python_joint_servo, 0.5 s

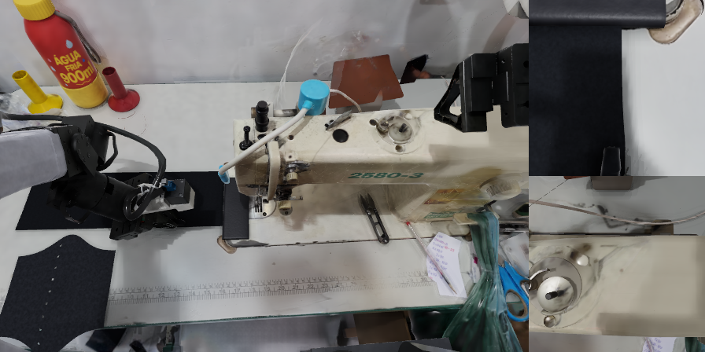R joints -14 77 99 -85 -5 -12, 269 -259 307, 47 -2 -88, 0 -100 2, 92. L joints 5 103 54 -48 35 99, 271 139 19, -4 -57 -82, -100 3 2, 9. Camera 65 0 552, 48 -6 -88, -6 -100 4
right.servo_j([-0.241, 1.337, 1.726, -1.483, -0.083, -0.211])
right.gripper.move(0.092)
left.servo_j([0.083, 1.794, 0.950, -0.846, 0.606, 1.722])
left.gripper.move(0.009)

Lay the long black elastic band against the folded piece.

right.servo_j([-0.267, 1.276, 1.641, -1.451, -0.113, -0.243])
right.gripper.move(0.052)
left.servo_j([0.083, 1.791, 0.950, -0.845, 0.606, 1.722])
left.gripper.move(0.045)
